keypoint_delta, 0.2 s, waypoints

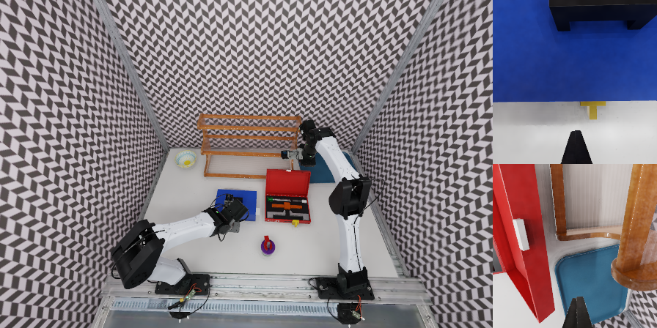R 260 742 628, 0 96 28, 6 -28 96, 0. L -86 842 374, 2 89 46, 100 2 -7, 0. Camera 908, -1 77 64, 100 1 0

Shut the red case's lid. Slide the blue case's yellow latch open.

R497510502506501499506501499 L498498501503494511503495511
